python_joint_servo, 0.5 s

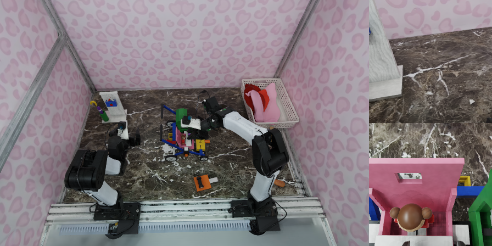R joints 26 103 76 -39 -40 -55, 319 -24 141, 0 71 -70, 100 0 0, 39. L joints -3 91 15 63 0 3, 376 288 107, 97 -4 -24, -6 -100 -6, 95. Camera -178 11 986, 55 -1 -83, -2 -100 0
right.servo_j([0.459, 1.800, 1.334, -0.678, -0.691, -0.957])
right.gripper.move(0.039)
left.servo_j([-0.046, 1.587, 0.256, 1.102, 0.001, 0.060])
left.gripper.move(0.095)

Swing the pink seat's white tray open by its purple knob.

right.servo_j([0.461, 1.802, 1.326, -0.669, -0.675, -0.953])
right.gripper.move(0.038)
